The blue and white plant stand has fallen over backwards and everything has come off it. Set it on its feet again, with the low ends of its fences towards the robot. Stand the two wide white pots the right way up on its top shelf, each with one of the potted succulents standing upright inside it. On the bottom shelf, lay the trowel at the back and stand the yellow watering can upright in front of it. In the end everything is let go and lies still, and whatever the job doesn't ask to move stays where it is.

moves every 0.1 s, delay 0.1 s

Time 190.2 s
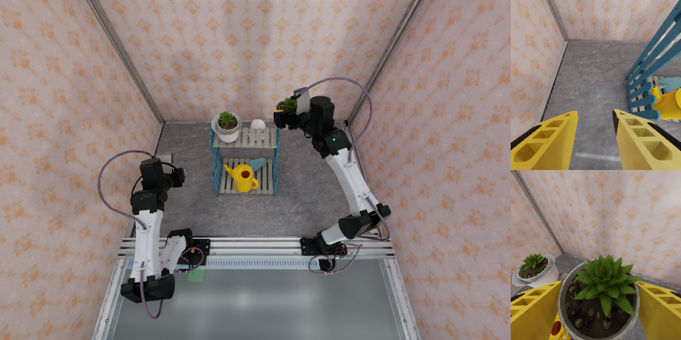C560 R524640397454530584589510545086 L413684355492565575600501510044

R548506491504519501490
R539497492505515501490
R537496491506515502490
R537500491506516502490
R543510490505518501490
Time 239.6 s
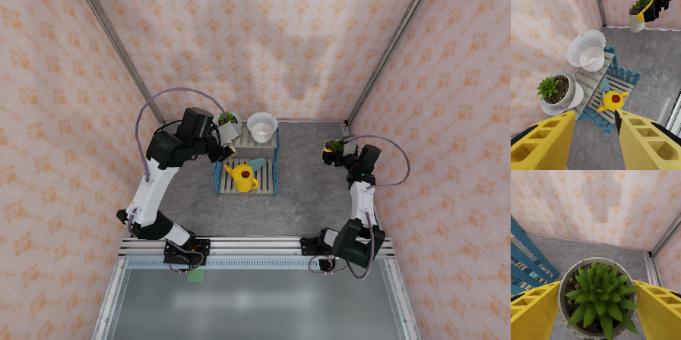C560 R581686387470536588595502531086 L473645360545568558552533421050

R478449498504498499490 L478514503496487499500
R477446497505498498490 L478514504497486498500
R477445497505499498490 L477514504497485498500
R479449497504499499490 L479512505498486497500
R478448497505499499490 L479510507500486496500
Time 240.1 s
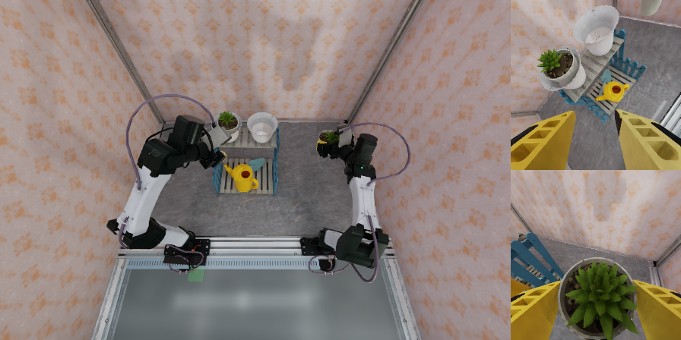C560 R571673389466535587593500536086 L463649357537571560564528428050

R479450499504500499490 L477512508500485496500
R480456499503500500490 L480512509500487497500
R479456501504501500490 L480512509500486496500
R480456501504501500490 L479513509501486496500
R482458500504501500490 L481514509501487496500
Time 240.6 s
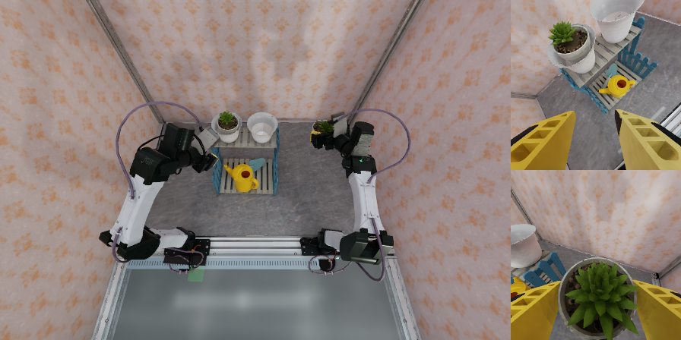C560 R561659390463533587592497540086 L454653356530572563575523438050

R481454500505501501490 L480513509501486496500
R480452499506502501490 L479513510502486495500
R481455499505502501490 L481514510501487496500
R479454499506502501490 L480515510501487496500
R480453499506503502490 L480515510502487495500
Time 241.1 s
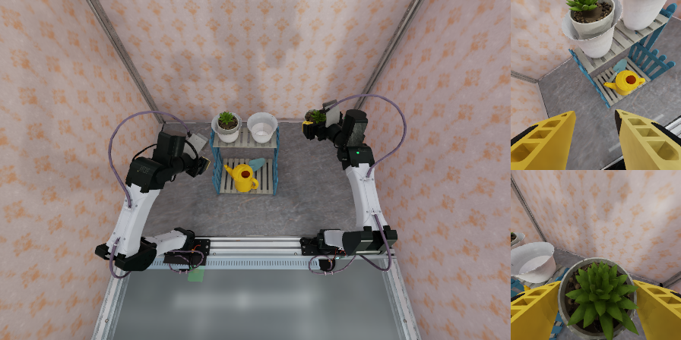C560 R551647392461530587591496542086 L445658355522572566585519451050

R482457498506503502490 L481515510502487496500
R480456497507502503490 L481516509502487495500
R479455496507503503490 L481516509503487495500
R480457496507503503490 L482516509502488495500
R477457496506502504490 L482517509503488495500
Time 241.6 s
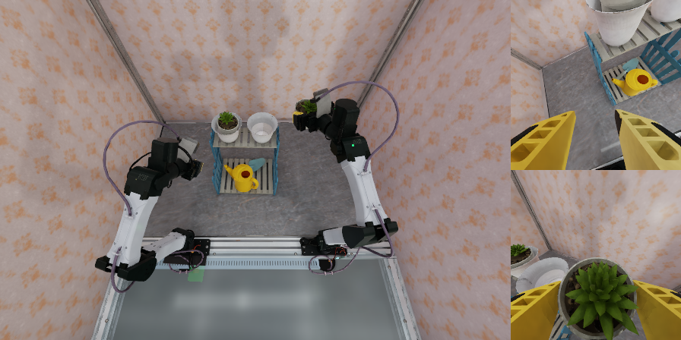C560 R540636394459526587590495544086 L436665355514571569592515465050

R476460496505503504490 L481517509503488494500
R478464497505503504490 L483517509503489495500
R474470497503502504490 L482517509503488494500
R472475497502503504490 L483517509504488494500
R476477497502503503490 L484517509503490495500
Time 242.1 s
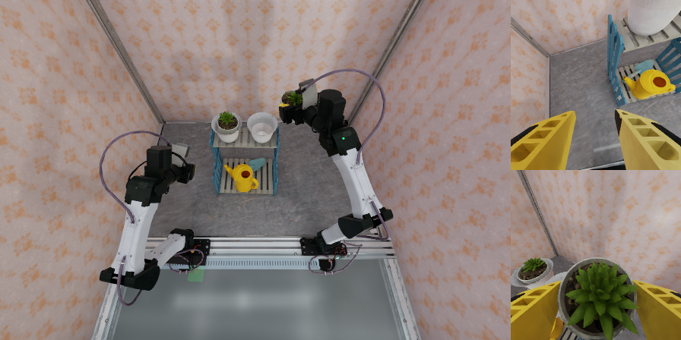C560 R526628395456524587589496546086 L427671354505570572597512481050

R474483497500502503490 L484517508504490494500
R475487498499503502490 L483518508504489494500
R478487498500503502490 L485518508504491494500
R479492496499503502490 L487515508504492494500
R485494496499504501490 L490513509504493495500
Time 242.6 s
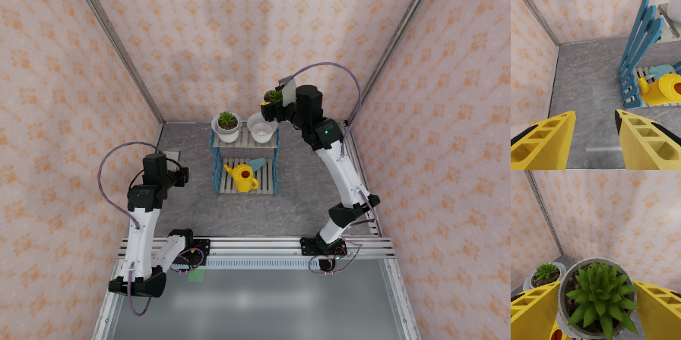C560 R511629396454528584588497548086 L419678353497568573600508497050

R489492497500504502490 L491512509504494495500
R491489497501504502490 L493512508503495496500
R496487497502504502490 L494509508503496496500
R498485496502504502490 L496508508503498497500
R500485495503503503490 L497508508503498497500
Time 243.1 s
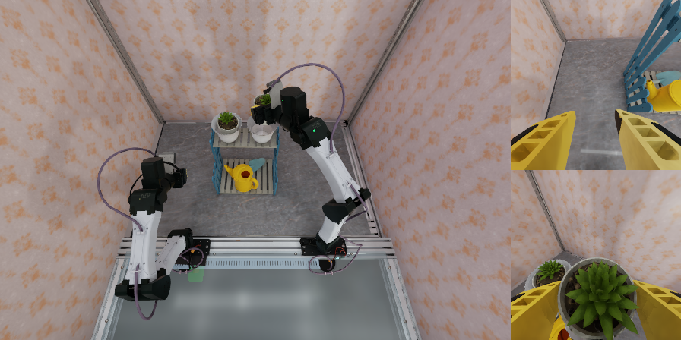C560 R504634397456533583588498548086 L415681353492567574600505506050

R500485495503503503490 L497508508503498497500
R499486496503503503490 L497508508502498497500
R498487497502503502490 L496508508502498497500
R497489498502502502490 L496509507502498497500
R500487498502502502490 L498508507502499498500
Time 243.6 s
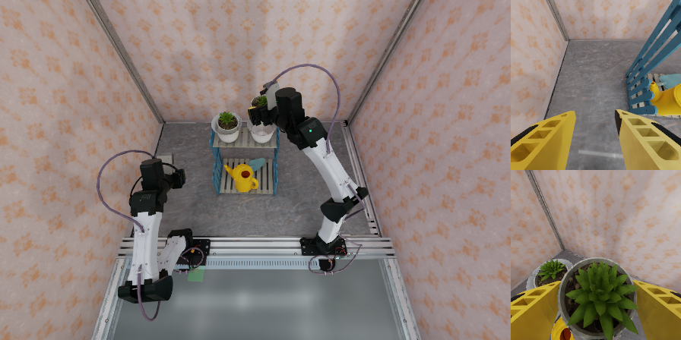C560 R501635396456535583588498547086 L413683353491566574599503510050

R503484496503502503490 L500506507
R505481495504503503490 L501504508
R505480495504503503490 L501504508
R505480495504502503490 L501505508
R505480495504502504490 L501505508
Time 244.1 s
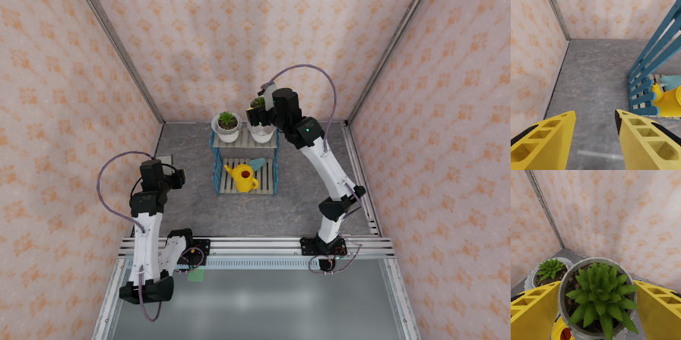C560 R500636397457536583588498547086 L413683353490566575599503511050

R505482496504502503490 L501504506
R504488497503501502490 L501502505
R503489497503501502490 L500501503
R502492497 L500501502
R502492497
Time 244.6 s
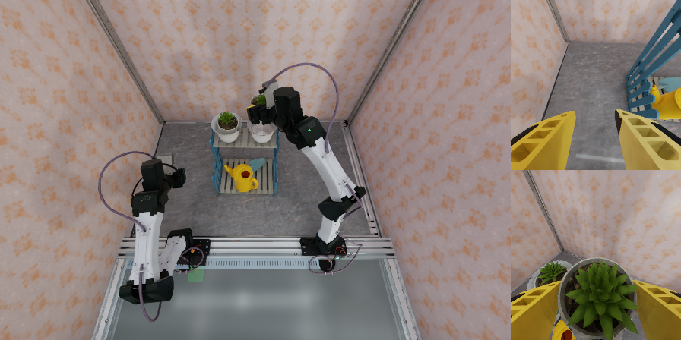C560 R501634396458534584589498545086 L413684354491564576599502510050

R502492498
R502493498
R502493498
R502493498
R502493498
R501495499
hold
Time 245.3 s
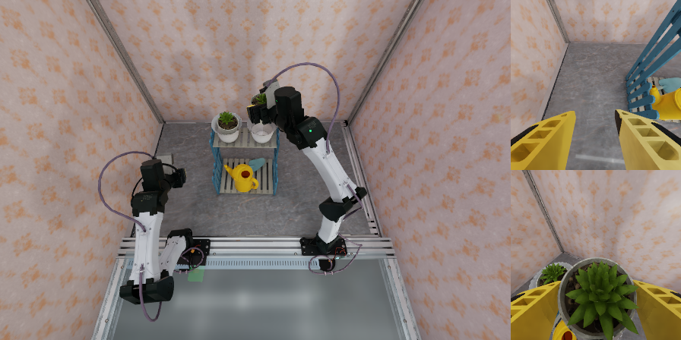C560 R502632396458532585589498545086 L413684354491564576599501510050

hold
R499503501
R499503501
R499503501
R499503501
R499503500
R500503501
R499503501
R500503500
R500502500
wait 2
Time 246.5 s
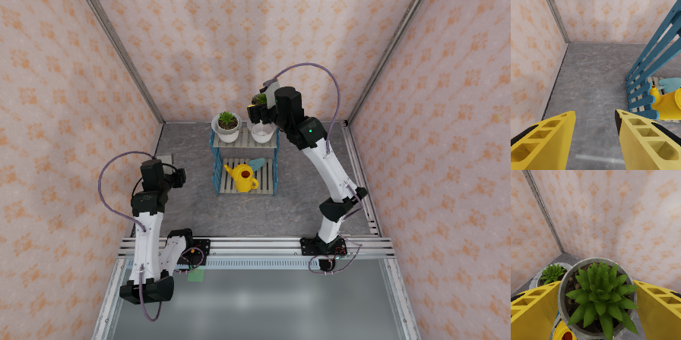C560 R501632396458532585589498545086 L413684354491564576599501510050

hold
R500502500
R500504500
R501511501
R501515502
R502516502
R502513502503500502490
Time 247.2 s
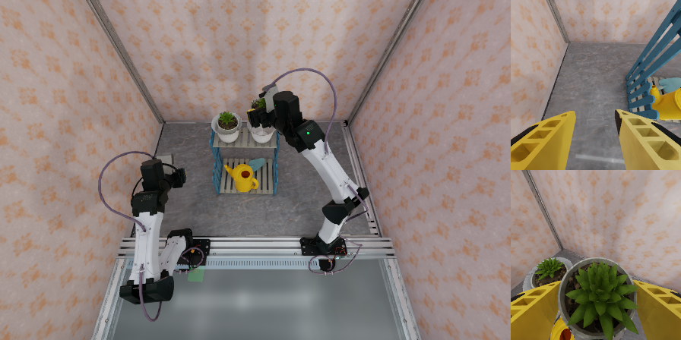C560 R501638396458535584589498545086 L413684354491564576599501510050

R501511502504499503490
R500509502505499504490
R500509502505499504490
R500508502504499503490
R500502502504499503490
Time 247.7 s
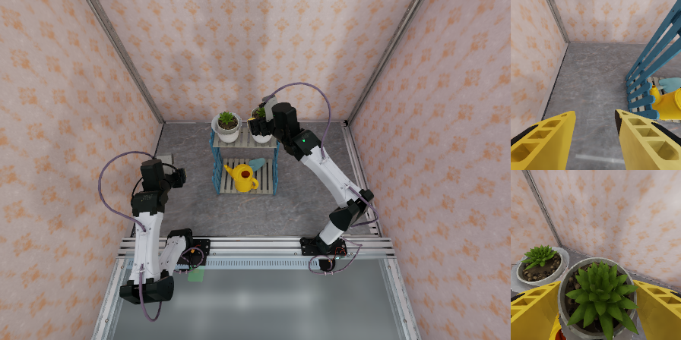C560 R502649396458536584589498545086 L413684354491564576599501510050

R500500501504499503490
R501500501504499503490
R501501500503499502490
R501501500503499502490
R501500501502499502490
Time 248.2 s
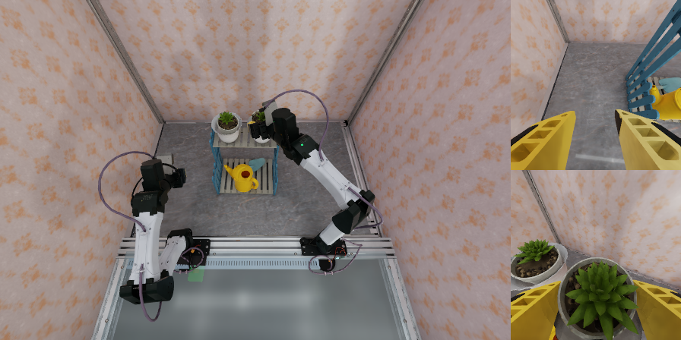C560 R501652396458534584589498545086 L413684354491564576599501510050

R501501500
R501501501
R501501500
hold
R501497500
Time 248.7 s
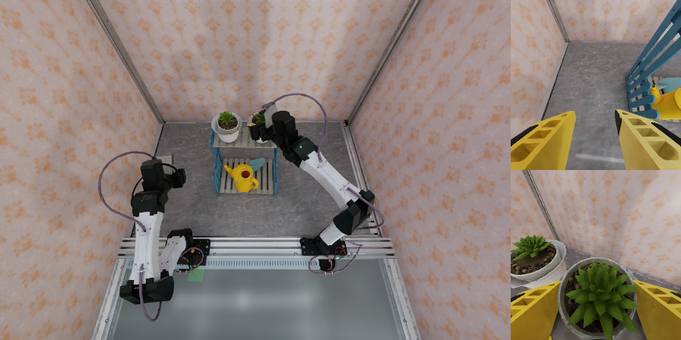C560 R501655396458534584589498545086 L413684354491564576599501510050

R501495500
R501495500
R501496500
R501496500
R502497500
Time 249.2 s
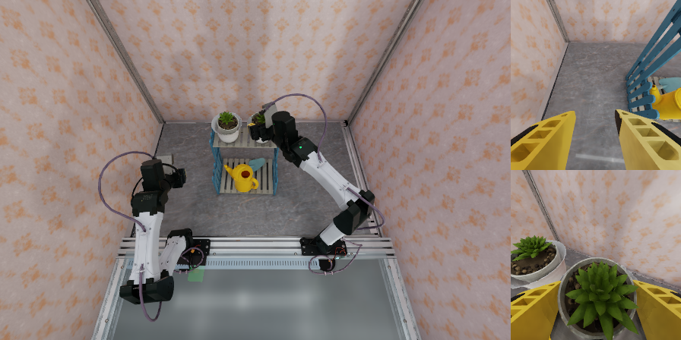C560 R501655396458533585589498545086 L413684354491564576599501510050

R502498500
hold
hold
hold
hold
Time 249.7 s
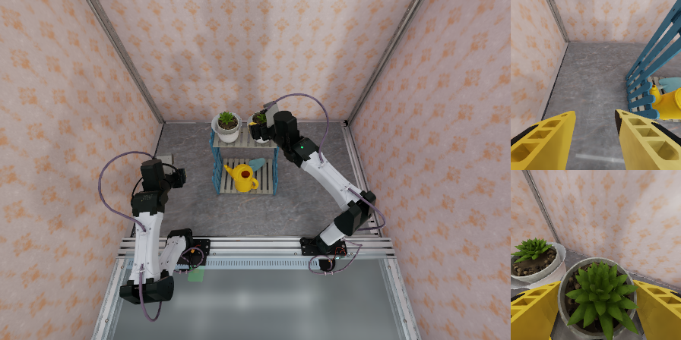C560 R502654396457531585589499545086 L413684354491564576599501510050

hold
R500501500500500500514
R500501500500500500509
R500500500500500500507
R500507500
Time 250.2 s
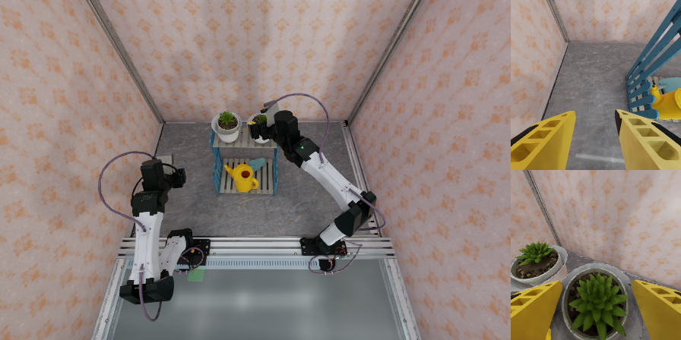C560 R502651396457528586589499545093 L413684354491564576599501510050

R499513501496500497500
R499515501496500496500
R500512499496500496500
R501510497496500496500
R505502489496500497500
R509494483497500497500
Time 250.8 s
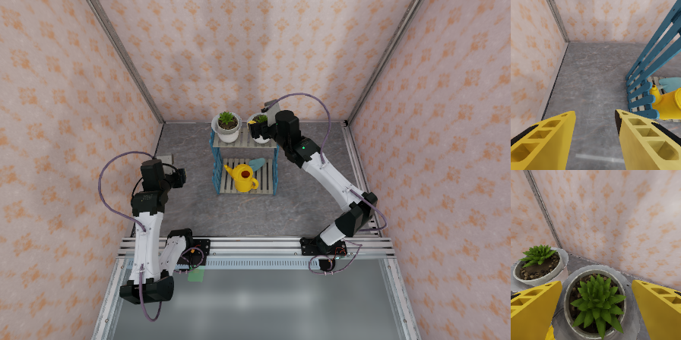C560 R502651396456528586589499545093 L413684354491564576599501510050

R515485472498500498500
R520476464
R516478467
R515483465
R515490465497501497500
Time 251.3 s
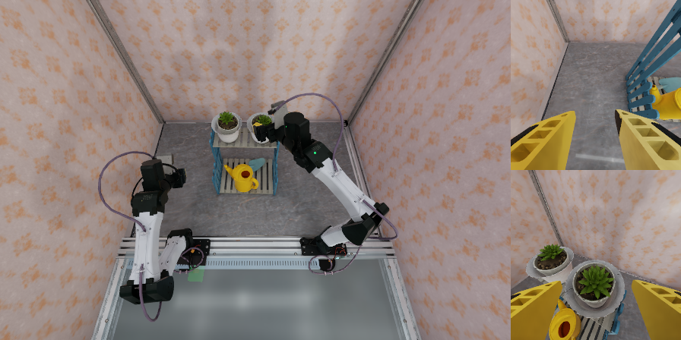C560 R508644386455527585589500546093 L413684354491564576599501510050

R514495470496502496500
R519496466497503497500
R522498464497503497500
R521501467497503498500
R520505469496503497500
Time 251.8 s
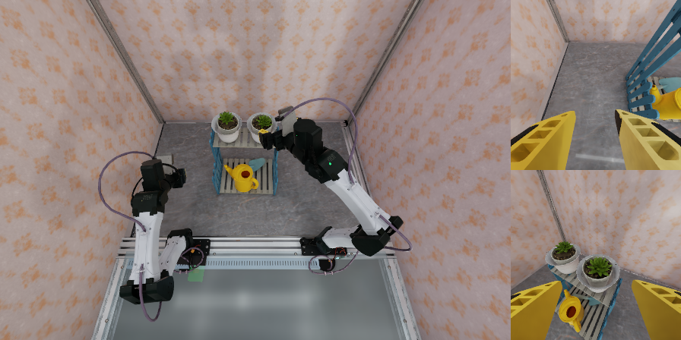C560 R513638373454527585588499548093 L413684354491564576599501510050

R516511475495504496500
R513515478495503496500
R512515482495503496500
R512513485495504496500
R510510488496504496500
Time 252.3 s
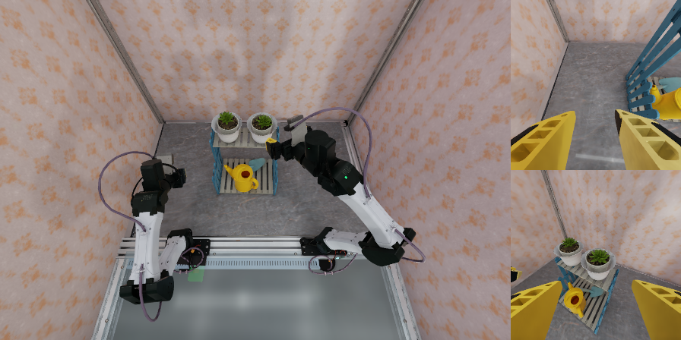C560 R518636363454526585588499548093 L413684354491564576599501510050

R509511490496503496500
R509510491497503497500
R509510491497503497500
R508510490497503497500
R507510491497503497500
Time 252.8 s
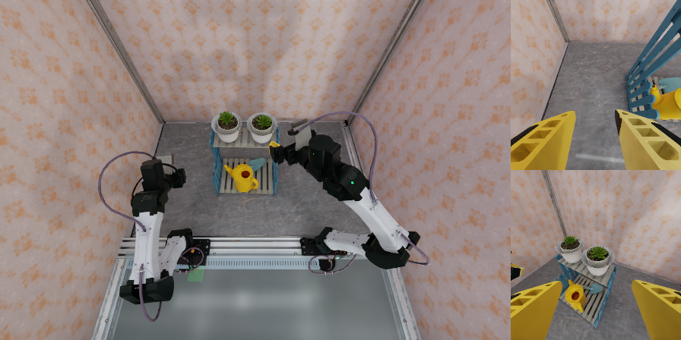C560 R520636359454527585588499548093 L413684354491564576599501510050

R505511495496503496500
R505511498496503496500
R504511500496503496500
R503510500497503497500
R503508500497503497500
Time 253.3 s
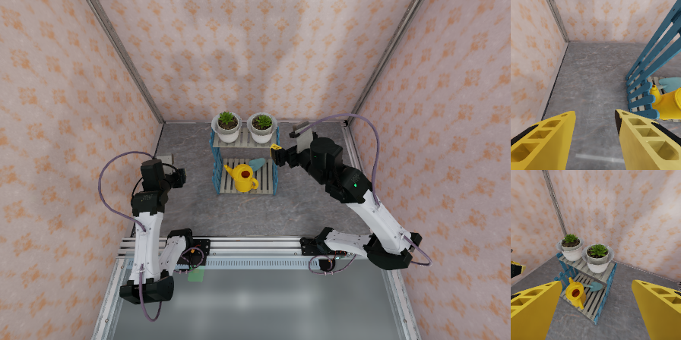C560 R521636358454528585588499548093 L413684354491564576599501510050

R503508500497503497500
R502507500498502498500
R501505500
R500503501
R499502500
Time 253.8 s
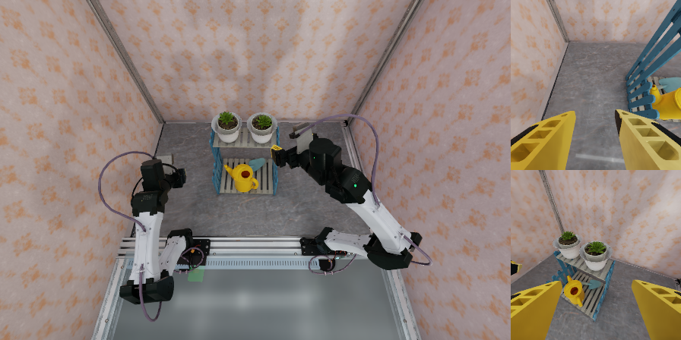C560 R522638358457530585589498546093 L413684354491564576599501510050

R499502500
R499502500
R499502501
R499502501
hold
hold
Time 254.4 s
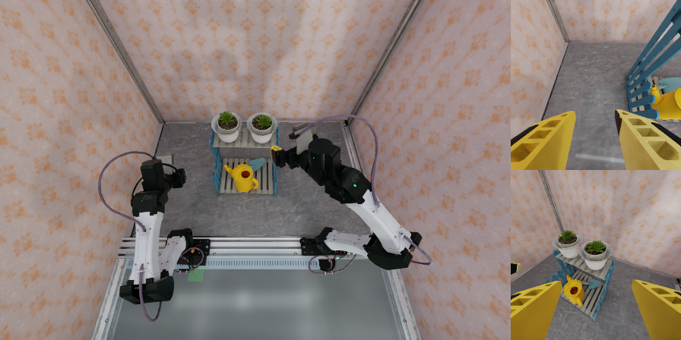C560 R522639358457531585589498546093 L413684354491564576599501510050

hold
hold
hold
hold
hold
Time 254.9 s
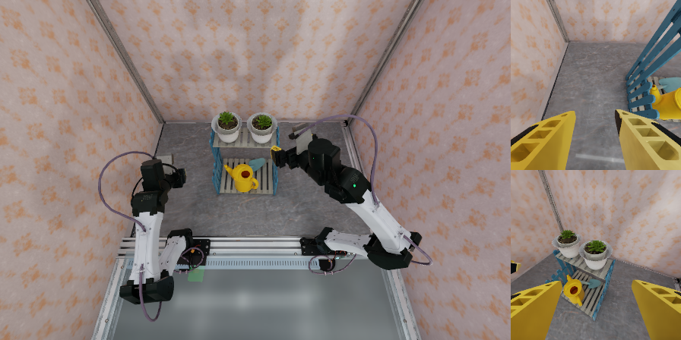C560 R522639358457531585589498546093 L413684354491564576599501510050

hold
hold
hold
hold
hold
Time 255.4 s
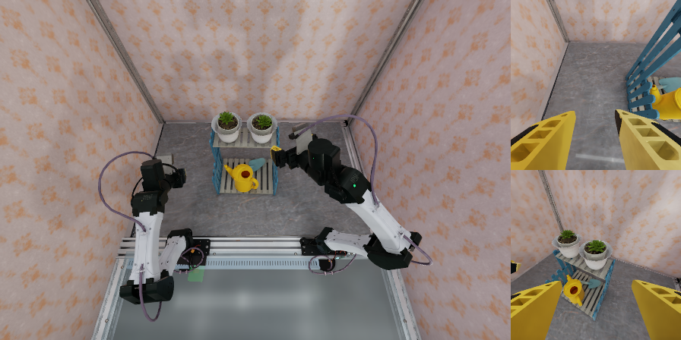C560 R522639358457531585589498546093 L413684354491564576599501510050

hold
hold
hold
hold
hold
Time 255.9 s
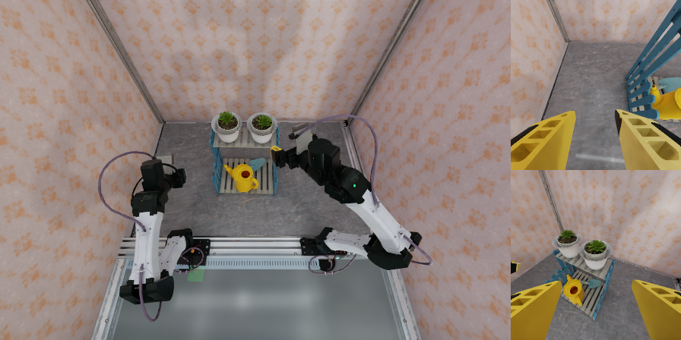C560 R522639358457531585589498546093 L413684354491564576599501510050

done
